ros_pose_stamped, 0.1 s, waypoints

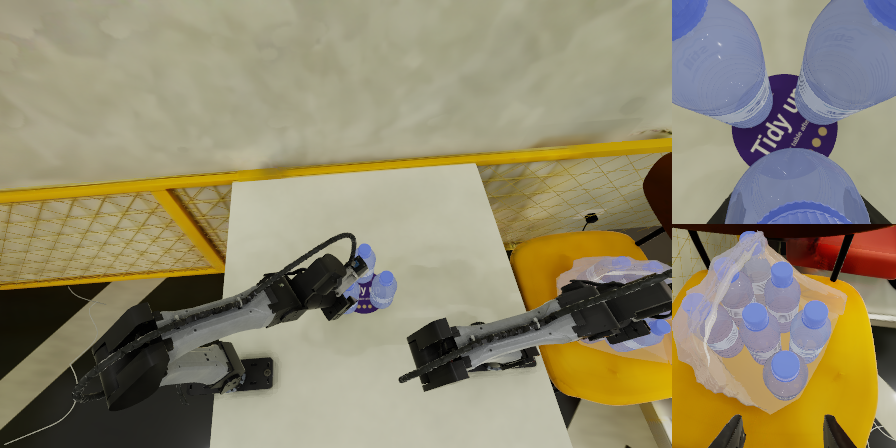R 34 -524 203, 12 -75 -65, -99 -16 0, 46. L 157 23 99, 28 -53 -80, -88 -48 1, 58. Camera -119 46 919, 49 -1 -87, -7 -100 -3
right_pose: {position: {x: 0.0338, y: -0.5243, z: 0.2030}, orientation: {x: 0.691, y: -0.589, z: 0.319, w: 0.273}}
right_gripper: {position: 0.0464}
left_pose: {position: {x: 0.1572, y: 0.0232, z: 0.0989}, orientation: {x: 0.817, y: -0.482, z: 0.270, w: 0.165}}
left_gripper: {position: 0.0581}

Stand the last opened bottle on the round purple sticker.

right_pose: {position: {x: 0.0337, y: -0.5239, z: 0.2031}, orientation: {x: 0.692, y: -0.590, z: 0.317, w: 0.270}}
right_gripper: {position: 0.0477}
left_pose: {position: {x: 0.1601, y: 0.0171, z: 0.0985}, orientation: {x: 0.810, y: -0.481, z: 0.288, w: 0.172}}
left_gripper: {position: 0.0523}
